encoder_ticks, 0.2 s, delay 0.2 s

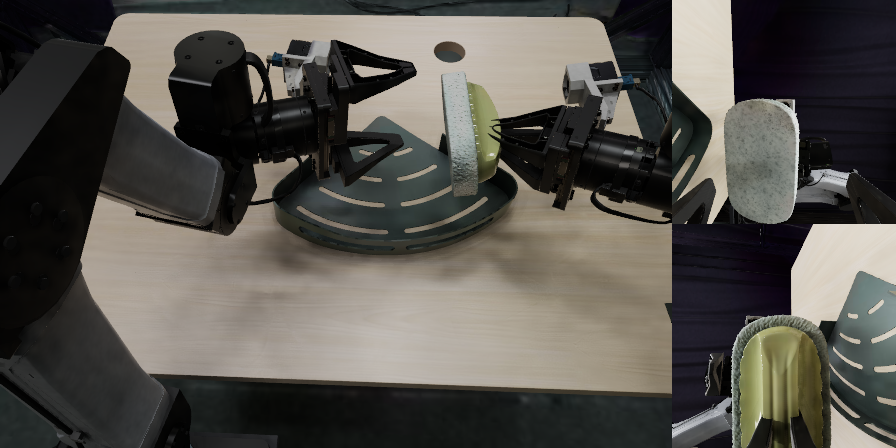R joints 34 97 34 52 -29 80, 315 -1 147, 44 88 -16, 0 -18 -98, 12. L joints -11 97 31 60 62 -86, 329 97 165, 30 -95 -5, 3 -4 100, 95. Camera -47 131 555, 52 4 -85, 5 -100 -2
2429,3152,2432,2641,1715,2954,12,1925,3152,2405,2729,2748,1067,95

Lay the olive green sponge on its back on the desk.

2419,3148,2391,2771,1713,3029,0,1886,3173,2400,2807,2744,1021,95
